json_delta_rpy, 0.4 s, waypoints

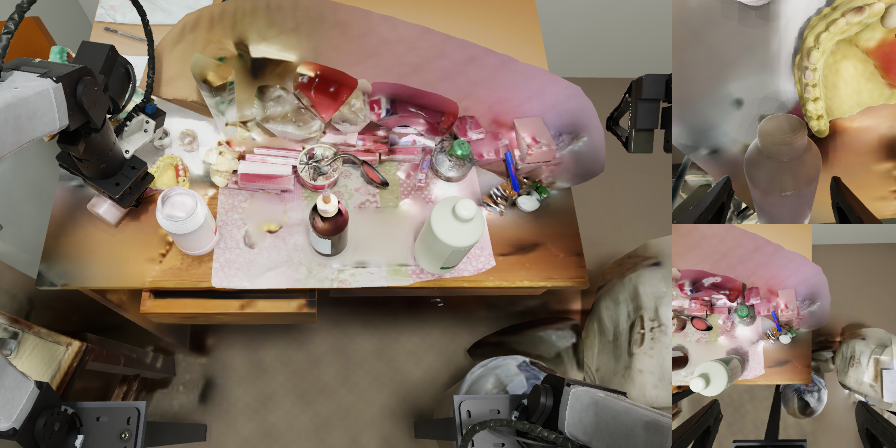R 270 -360 324, 48 -2 -87, -2 -100 1, 93. L 343 279 43, 3 16 -99, -53 -84 -15, 70. Camera 1 -25 720, 38 -3 -92, -2 -100 3

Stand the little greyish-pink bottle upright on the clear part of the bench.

{"left": {"position": {"x": -2.6, "y": 2.0, "z": -7.3}, "rotation": {"roll": -0.1, "pitch": 1.0, "yaw": 0.0}, "grip": 0.67}}
